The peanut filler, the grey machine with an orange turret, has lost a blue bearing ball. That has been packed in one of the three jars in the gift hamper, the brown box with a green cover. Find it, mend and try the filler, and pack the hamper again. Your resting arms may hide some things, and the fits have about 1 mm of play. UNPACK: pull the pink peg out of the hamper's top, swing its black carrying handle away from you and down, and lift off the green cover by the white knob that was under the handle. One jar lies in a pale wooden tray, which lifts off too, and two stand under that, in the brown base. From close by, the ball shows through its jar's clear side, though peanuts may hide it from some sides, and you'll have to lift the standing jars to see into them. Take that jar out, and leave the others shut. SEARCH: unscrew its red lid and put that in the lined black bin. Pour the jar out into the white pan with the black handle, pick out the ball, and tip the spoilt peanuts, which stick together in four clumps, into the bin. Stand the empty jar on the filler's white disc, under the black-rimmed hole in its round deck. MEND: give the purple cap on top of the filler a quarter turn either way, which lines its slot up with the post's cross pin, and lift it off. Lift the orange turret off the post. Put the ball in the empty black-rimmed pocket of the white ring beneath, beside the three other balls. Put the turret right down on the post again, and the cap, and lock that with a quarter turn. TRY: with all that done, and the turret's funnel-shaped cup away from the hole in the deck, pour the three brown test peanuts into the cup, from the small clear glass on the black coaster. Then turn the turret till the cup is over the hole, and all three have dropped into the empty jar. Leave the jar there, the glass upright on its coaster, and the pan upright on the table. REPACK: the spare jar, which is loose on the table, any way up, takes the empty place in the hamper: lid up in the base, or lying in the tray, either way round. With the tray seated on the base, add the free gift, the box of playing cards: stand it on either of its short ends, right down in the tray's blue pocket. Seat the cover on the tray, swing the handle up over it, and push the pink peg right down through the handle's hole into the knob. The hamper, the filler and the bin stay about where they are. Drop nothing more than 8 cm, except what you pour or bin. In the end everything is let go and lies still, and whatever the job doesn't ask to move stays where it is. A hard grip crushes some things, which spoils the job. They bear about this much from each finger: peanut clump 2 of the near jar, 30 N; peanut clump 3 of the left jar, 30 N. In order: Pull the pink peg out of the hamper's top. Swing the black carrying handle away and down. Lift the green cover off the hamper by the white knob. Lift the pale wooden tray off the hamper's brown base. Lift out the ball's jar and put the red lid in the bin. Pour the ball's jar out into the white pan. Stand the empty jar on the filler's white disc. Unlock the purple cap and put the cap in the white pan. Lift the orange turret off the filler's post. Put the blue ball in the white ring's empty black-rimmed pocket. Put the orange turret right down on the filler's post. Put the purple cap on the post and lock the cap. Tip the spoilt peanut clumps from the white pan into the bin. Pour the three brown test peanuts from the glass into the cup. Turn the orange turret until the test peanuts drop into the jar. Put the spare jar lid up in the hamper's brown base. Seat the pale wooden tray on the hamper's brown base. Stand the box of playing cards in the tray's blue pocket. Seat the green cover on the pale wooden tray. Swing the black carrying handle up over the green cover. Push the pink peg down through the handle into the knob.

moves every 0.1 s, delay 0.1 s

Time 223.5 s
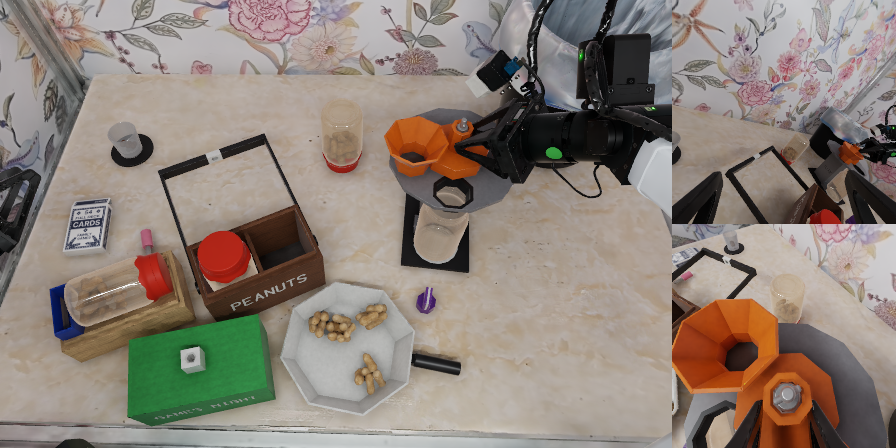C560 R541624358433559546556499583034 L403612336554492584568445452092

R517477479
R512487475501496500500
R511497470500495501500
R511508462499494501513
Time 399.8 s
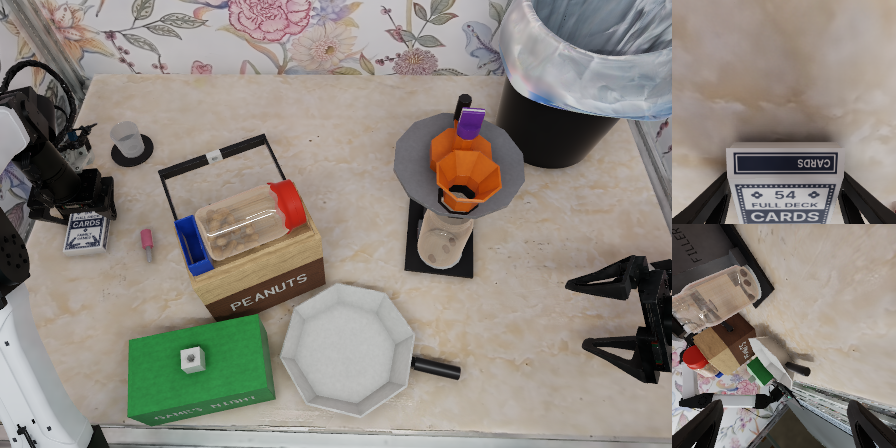C560 R574648305426561529536572440092 L386676358501600500599499511071

L500498501500500501488
L500498501500500500488
L499498500500500500488
L499498500500500501494
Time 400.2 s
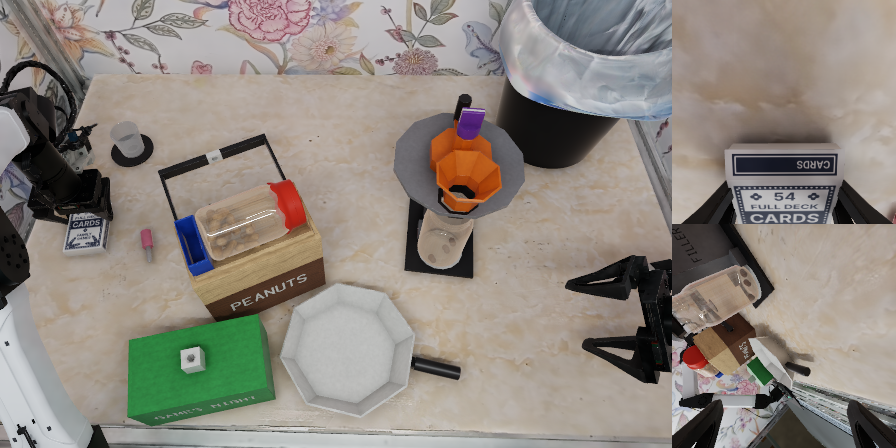C560 R574648305426561529536572440092 L386676358501600500599499511064

L500498501500500501494
L499498501500500500494
L499498500500500500504
L499498500
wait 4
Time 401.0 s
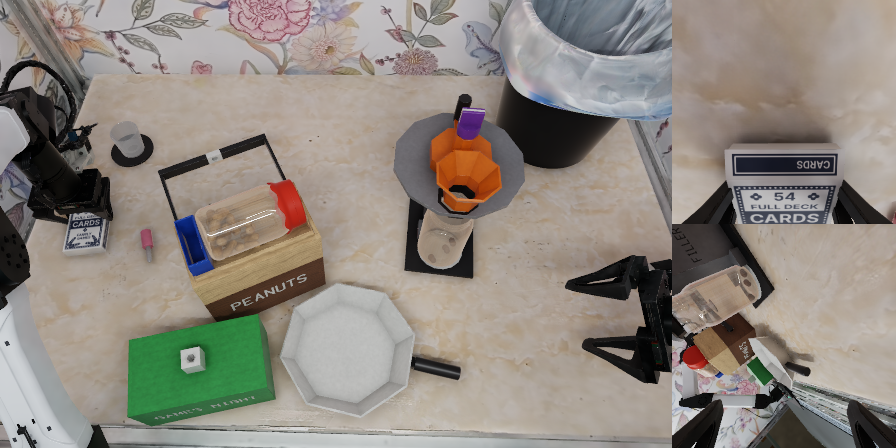C560 R574648305426561529536572440092 L386676359501600500599499511064

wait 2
L500497500
L500494500
L500488500
L500483500
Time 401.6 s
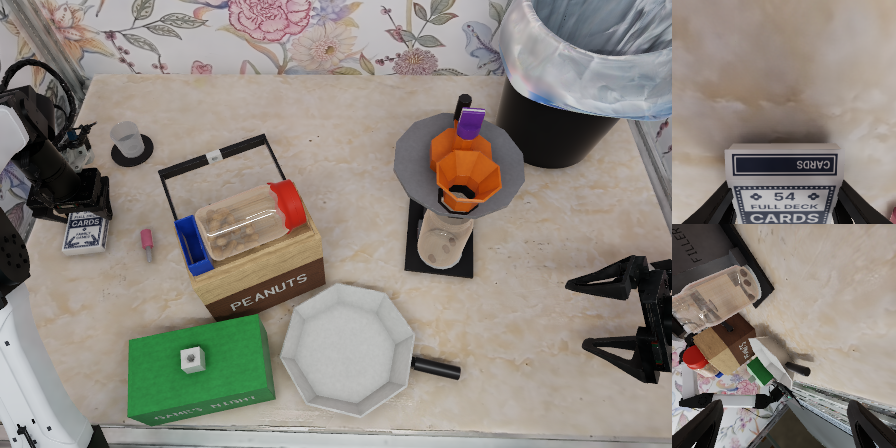C560 R574648305426561529536572440092 L386675359501600499599499510064

L501478499
L502475498502500500500
L504471496504500499500
L505467496507500498500
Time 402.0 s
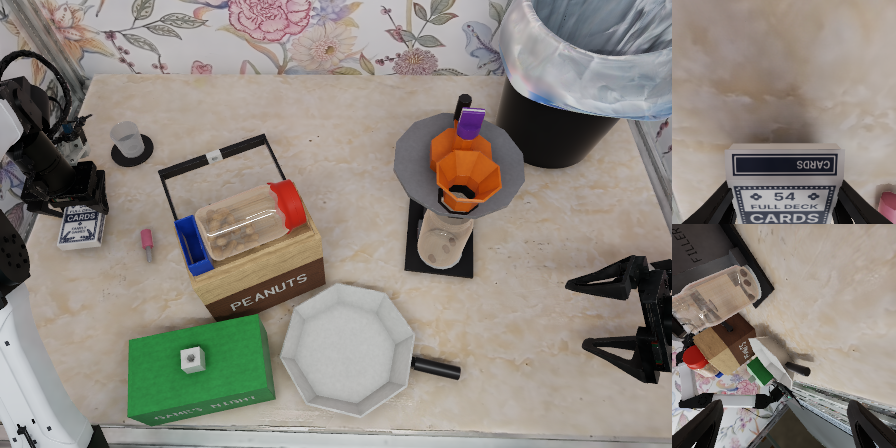C560 R574648305426561529536572440092 L386672359502600499599498510064

L509456496514501496500
L514449495519502494500
L517447494523503492500
L517447498527503492500
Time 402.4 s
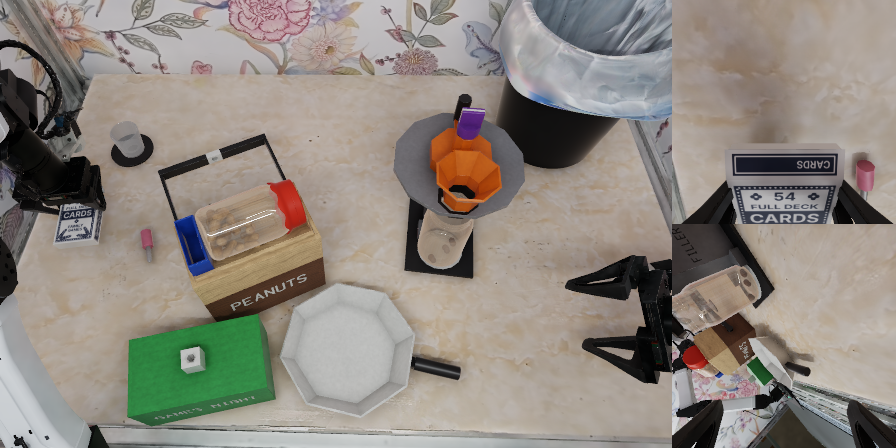C560 R574648305426561529536572440092 L390663356506600506599494509064

L519451499529505490500
L522454500530506490500
L523455501531507489500
L524455502532508489500
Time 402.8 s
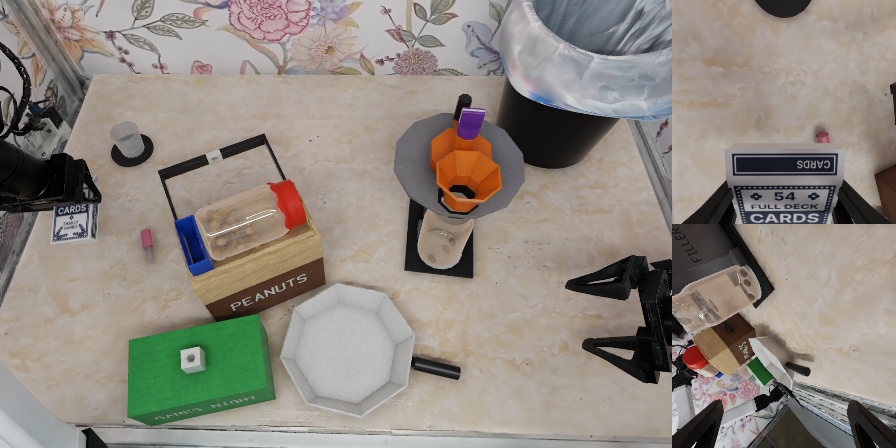C560 R574648305426561529536572440092 L395651351516595527598483503064

L525455503532510489500
L526454503532511489500
L527454502532512488500
L528454500532512488500
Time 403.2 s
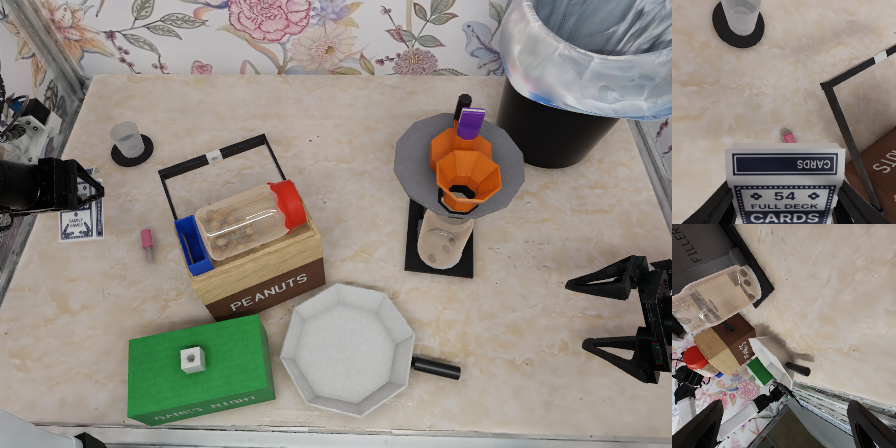C560 R574648305426561529536572440092 L403641349529584546596472491064

L529453498532513488500
L531452497533514489500
L532450495533514489500
L533450493533515489500
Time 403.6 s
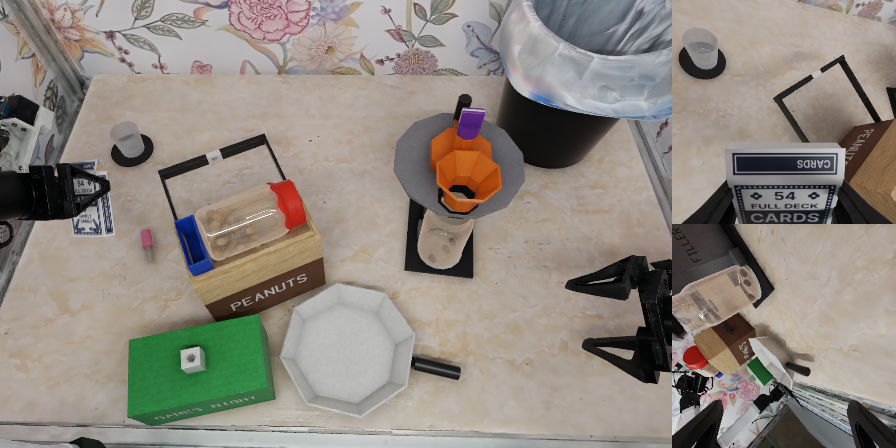C560 R574648305426561529536572440092 L411633346544567560590464475064

L534448491533516489500
L535448490533516489500
L537449487532517490500
L539449484532517490500
